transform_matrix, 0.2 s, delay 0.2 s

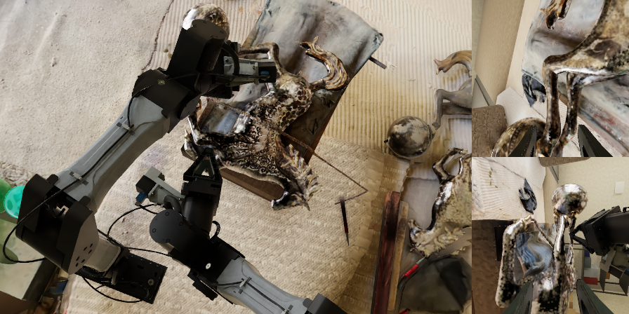R 242 94 316, 96 21 -20, 21 -2 98, 47. L 439 112 346, 71 -21 -67, -70 -31 -65, 42. Camera 24 -43 1229, 25 9 -96, 35 -94 0
right matrix: -0.197 0.211 0.957 0.242 0.978 -0.023 0.206 0.094 0.065 0.977 -0.202 0.316; gripper: 0.047
left matrix: 0.068 -0.699 0.712 0.439 -0.927 -0.307 -0.214 0.112 0.369 -0.645 -0.669 0.346; gripper: 0.042

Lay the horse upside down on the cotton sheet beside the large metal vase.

right matrix: -0.173 0.196 0.965 0.261 0.978 -0.080 0.192 0.104 0.115 0.977 -0.178 0.319; gripper: 0.046
left matrix: 0.062 -0.709 0.703 0.455 -0.943 -0.273 -0.192 0.109 0.328 -0.651 -0.685 0.338
